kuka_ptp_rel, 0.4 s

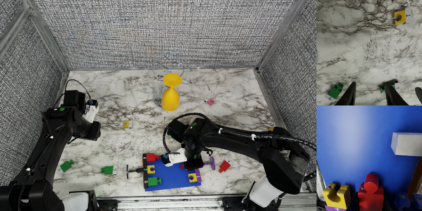R joints 51 98 63 -61 -7 -44, 152 -83 53, -16 0 -99, 98 9 -16, 32. L joints 2 74 60 -61 4 12, 260 303 140, 25 -5 -97, -18 -98 1, 42. Camera -92 49 844, 57 -1 -82, -2 -100 0

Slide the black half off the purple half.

R: PTP_REL {A1 0.21, A2 0.04, A3 0.10, A4 -0.05, A5 0.32, A6 0.22}
R: GRIP(43.2)
L: PTP_REL {A1 0.00, A2 0.01, A3 0.00, A4 0.00, A5 0.00, A6 0.05}
L: GRIP(42.5)
